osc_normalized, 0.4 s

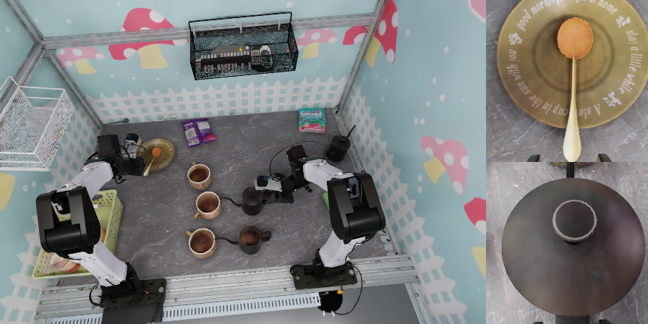R 270 -156 67, -1 66 -76, 100 1 -1, 36. L 440 321 93, 56 -12 -82, -24 -97 -1, 35. Camera -137 -48 933, 55 -3 -84, -8 -100 -2

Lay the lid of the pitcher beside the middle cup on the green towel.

[0.000, 0.142, 0.252, 0.001, -0.013, -0.003, 0.23, 0.000, 0.000, 0.000, 0.000, 0.000, 0.000, 0.23]
